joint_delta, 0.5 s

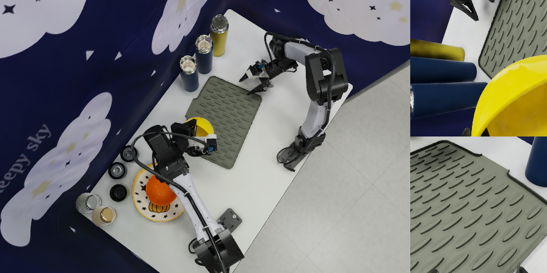R joints -29 114 63 -60 -62 -110, 311 -232 60, 28 85 -44, 94 -33 -5, 54. L joints -14 86 65 -34 47 113, 323 25 194, 22 -80 -56, -51 39 -77, 5. Camera 148 144 1180, 12 -11 -99, -70 -71 0

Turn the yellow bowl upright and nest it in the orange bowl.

R500500500500500500501 L550511594282335455495
